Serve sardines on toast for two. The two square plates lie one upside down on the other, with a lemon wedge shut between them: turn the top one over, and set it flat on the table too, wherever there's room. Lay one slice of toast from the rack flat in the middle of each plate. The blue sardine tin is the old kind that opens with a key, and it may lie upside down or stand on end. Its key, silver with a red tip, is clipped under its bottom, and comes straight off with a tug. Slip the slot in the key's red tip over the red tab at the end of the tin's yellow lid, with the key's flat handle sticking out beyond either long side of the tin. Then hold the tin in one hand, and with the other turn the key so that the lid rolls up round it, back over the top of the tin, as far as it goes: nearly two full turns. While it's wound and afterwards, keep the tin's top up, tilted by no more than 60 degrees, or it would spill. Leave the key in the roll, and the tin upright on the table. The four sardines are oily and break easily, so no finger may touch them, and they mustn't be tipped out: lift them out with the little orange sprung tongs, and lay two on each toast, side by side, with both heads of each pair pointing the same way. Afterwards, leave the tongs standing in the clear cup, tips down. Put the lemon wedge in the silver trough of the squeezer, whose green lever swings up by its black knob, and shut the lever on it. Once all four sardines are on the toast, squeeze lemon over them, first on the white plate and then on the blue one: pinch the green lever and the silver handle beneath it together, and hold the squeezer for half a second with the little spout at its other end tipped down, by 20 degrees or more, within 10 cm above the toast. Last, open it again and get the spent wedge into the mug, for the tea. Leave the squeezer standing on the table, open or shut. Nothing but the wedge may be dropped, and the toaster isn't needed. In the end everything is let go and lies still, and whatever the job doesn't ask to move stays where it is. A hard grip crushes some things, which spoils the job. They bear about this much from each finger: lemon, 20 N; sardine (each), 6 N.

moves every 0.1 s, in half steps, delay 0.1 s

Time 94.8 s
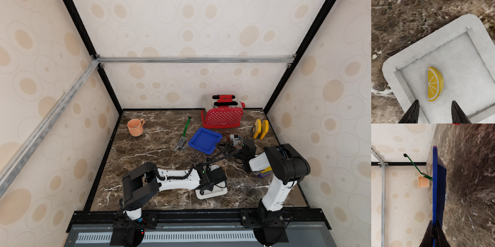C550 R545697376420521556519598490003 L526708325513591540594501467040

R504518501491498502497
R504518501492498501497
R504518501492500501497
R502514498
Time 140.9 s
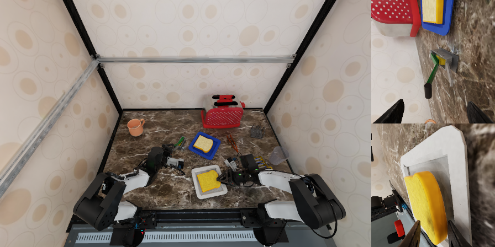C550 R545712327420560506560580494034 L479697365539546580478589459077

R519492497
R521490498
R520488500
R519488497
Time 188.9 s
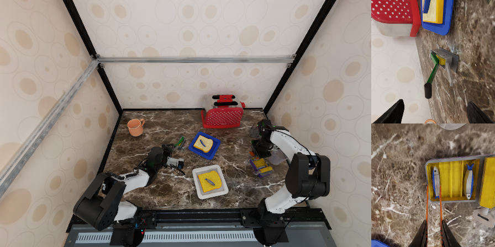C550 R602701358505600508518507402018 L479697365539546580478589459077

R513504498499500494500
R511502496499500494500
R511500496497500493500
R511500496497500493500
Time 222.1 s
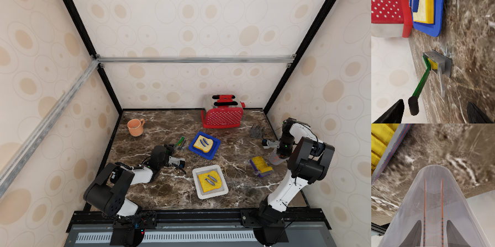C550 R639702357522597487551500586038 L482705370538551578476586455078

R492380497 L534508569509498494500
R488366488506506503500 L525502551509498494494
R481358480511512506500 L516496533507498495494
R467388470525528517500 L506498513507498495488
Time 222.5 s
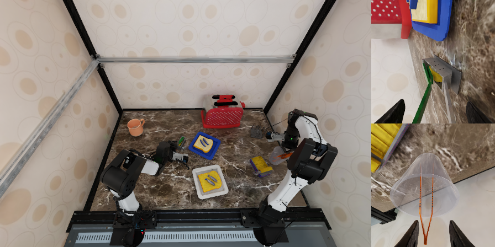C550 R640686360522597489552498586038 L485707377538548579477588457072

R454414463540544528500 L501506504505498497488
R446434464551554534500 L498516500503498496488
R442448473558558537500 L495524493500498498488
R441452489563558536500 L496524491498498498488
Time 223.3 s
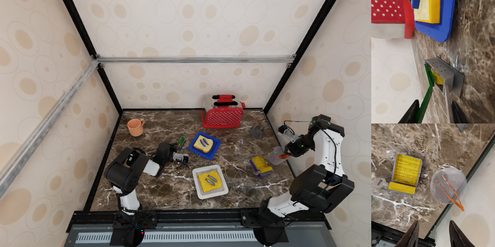C550 R627672349498595530590489543038 L486708378539545580479589460036

R456438516575560534500 L495518493496498501488
R460434517575560534500 L495514495496498499488
R461434515575560534500 L496508497498498500488
R476438522558542525500 L498504498500500500488
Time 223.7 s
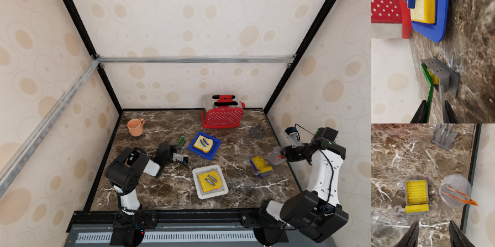C550 R620668346498582557599495511038 L485710377539546580479589459018

R491446527542524516500 L500500500500500500490
R505456529527512507500 L500498502502500498492
R506470523518506503500 L500498502502500498495
R503474519514504501500 L502496502502500498495
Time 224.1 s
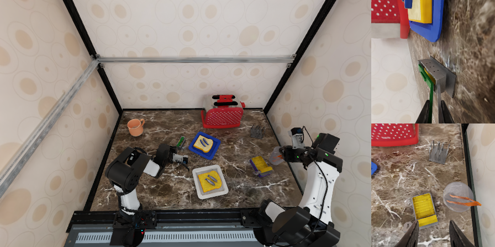C550 R619664347500575567600500500038 L485711377539547580479589458014

R501476514512502500500 L502496502500500500504
R500478512511500498500 L502496502
R499484508509500498500
R499486504507498497500
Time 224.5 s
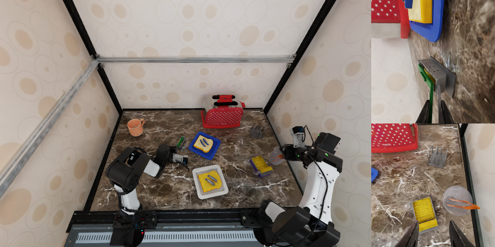C550 R619663349500572569600501498038 L485711377539546580479589459014

R500490502
R498494500
hold
hold
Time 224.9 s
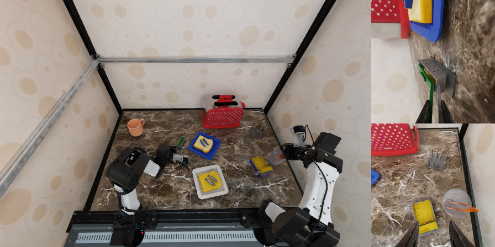C550 R619661350500571571600501499038 L485711377539547580479589458014

hold
hold
hold
hold
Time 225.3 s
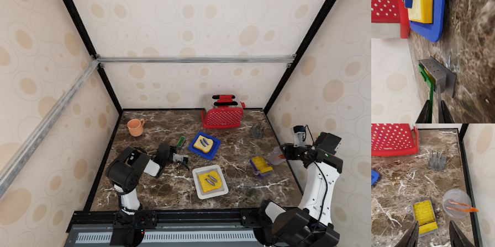C550 R619661349500570571600501499038 L485711377539547580479588458014

L502476502507500497500
L503458505511500494500
L513442464504512499500
L526428427500522502500
L538422381495536505500
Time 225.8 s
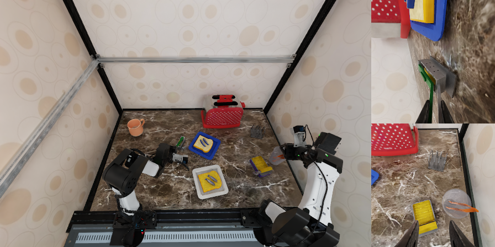C550 R619661349500570571600501499038 L485705373539548579478588457014

L552434351490548510500
L555458335485554516500
L554474329482554519500
L552492329482554521500
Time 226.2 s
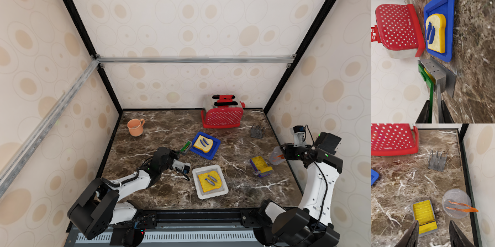C550 R619661349500570571600501499038 L494690351555549567468587463014

L550500330484552521500
L545514331482552523500
L543518335481550527500
L536502383474536540500
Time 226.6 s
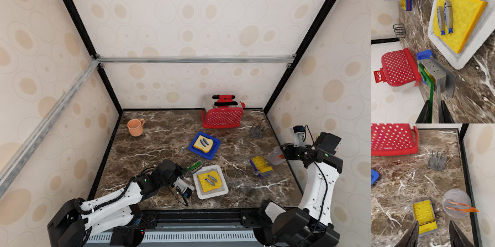C550 R619661349500570571600501499038 L502691323567561542447579469014

L531480432468522551500
L531462485473506548500
L528464505478500541500
L517482505486500530500
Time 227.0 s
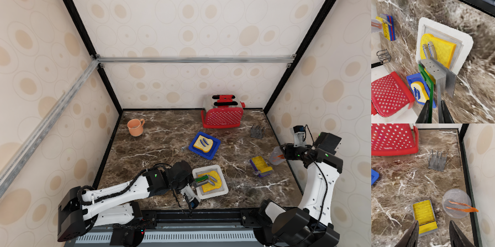C550 R619661349500570571600501499038 L510684317555579528429561465014

L514490503490502521500
L508496499496502511500
L507496497
L507498497
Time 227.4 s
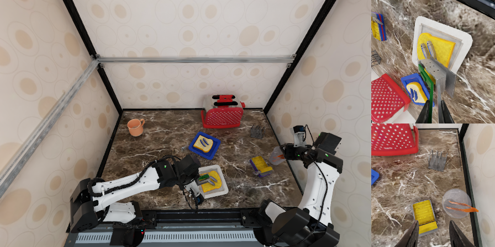C550 R619661349500570571600501499038 L511683317547585525424553462014

L509496498
L512494500
L512494500
L512494500
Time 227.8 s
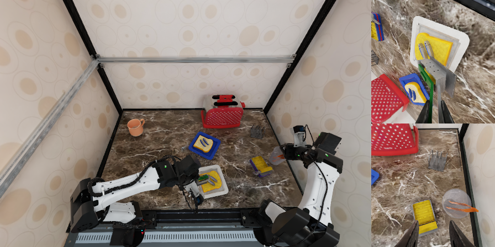C550 R619661349500570571600501499038 L511683317546585524424552462014

L510496502
L508496501
L506496503
L504496501
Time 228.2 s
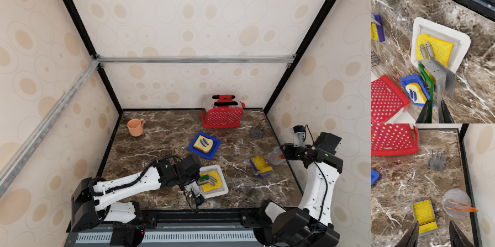C550 R619661349500570571600501499038 L511683317547585524424552462014

L504496501
L504498501
hold
hold
hold
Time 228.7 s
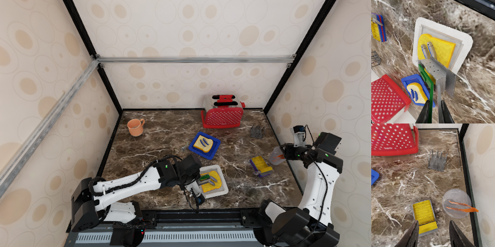C550 R619661349500570571600501499038 L512682317547585524424553462014

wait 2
L508492503507502483500
L517484509516502468500
L506488503524500449500
L492490497530500436500
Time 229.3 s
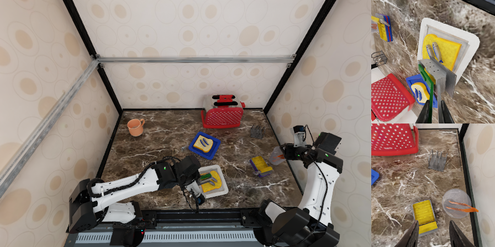C550 R619661349500570571600501499038 L513682318556578529430563466014

L487498528529494440500
L492496564526486448500
L509490620518474467500
L513488653512466480500
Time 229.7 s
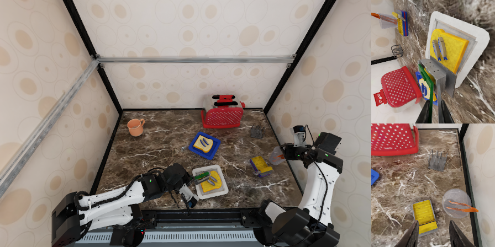C550 R619661349500570571600501499038 L508687324567562541447579469014

L516488666506464491500
L518480668505462493500
L518470666503464494500
L515476663498464498500
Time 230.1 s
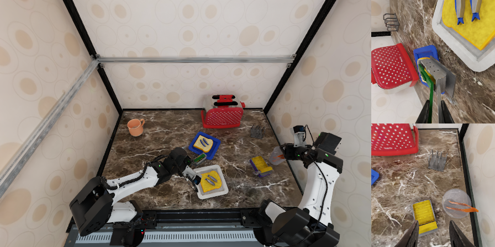C550 R619661349500570571600501499038 L510689349557564552452577458014

L501488616476470520500
L486502563452478540500
L487498526447486543500
L486500508450490540500
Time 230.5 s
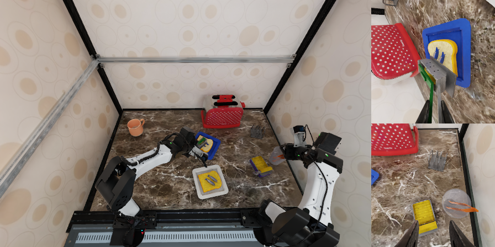C550 R619661349500571571600501499038 L516682368545573551451568446014

L484512499462492530500
L484518499472492521500
L479522492481492515500
L479520492486494510500
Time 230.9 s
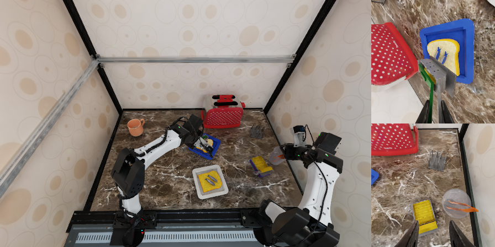C550 R619661349500571571600501499038 L518680371537582543445557439014

L479518492488494508500
L483514495491494504500
L484512499493494505500
L486512499493494503500
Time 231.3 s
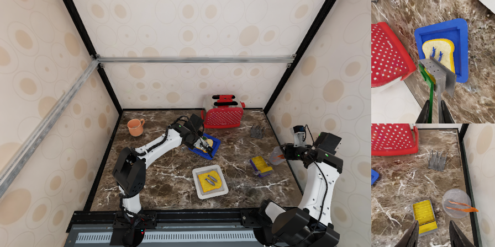C550 R619661349500571571600501499038 L517680370536584541444555437014

L488510500495494503500
L489508502496494501500
L493504503
L496502501
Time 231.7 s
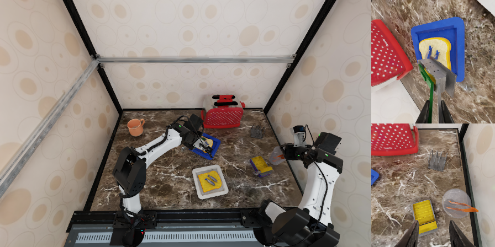C550 R619661349500571571600501499038 L515682369534585540445552435014

hold
hold
hold
L510488510517502487500
L520476522533502474500
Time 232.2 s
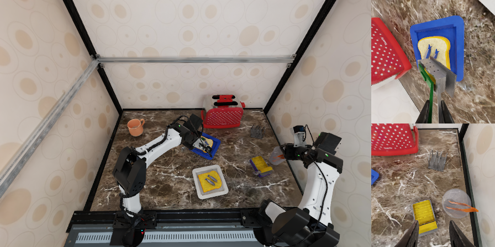C550 R619661349500571571600501499038 L515682370534585540446553434014

L512474512550502460500
L504458503564502449500
L470458507566494451500
L443462520563486455500
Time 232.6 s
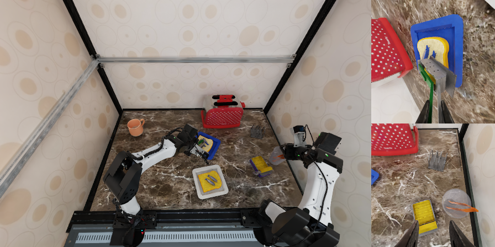C550 R619661349500571571600501499038 L511690366544573553454568443014

L406470546551474467500
L377478559541466477500
L367474569536462482500
L365472569535462484500
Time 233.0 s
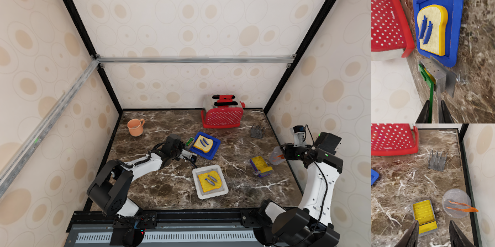C550 R619661349500571571600501499038 L491695371538562569470579446014

L366474565535462486500
L365478561535464488500
L365480559534464490500
L365486561534466492500
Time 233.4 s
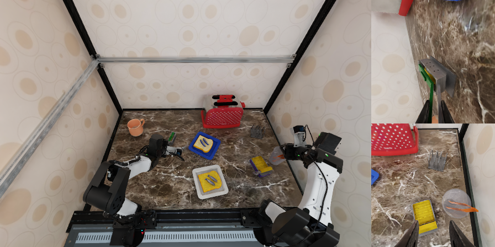C550 R619661349500571571600501499038 L466698380521554581487584447014

L402510547527476495500
L435532531521486498500
L480536511514498501500
L502528502510504500500
